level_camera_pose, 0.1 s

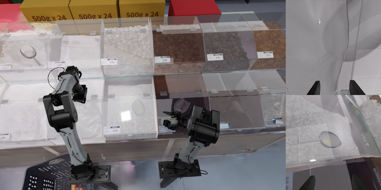R 122 903 436, -78 38 50, 15 -67 73, 53. L -372 878 547, 0 100 9, -4 -9 100, 43. Camera 1064, 0 84 55, 100 1 0
R531726359422538550515433573053 L407719387500600509496491600043

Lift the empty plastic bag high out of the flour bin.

R530726359422538550515434573052 L407719387500600509496491600042
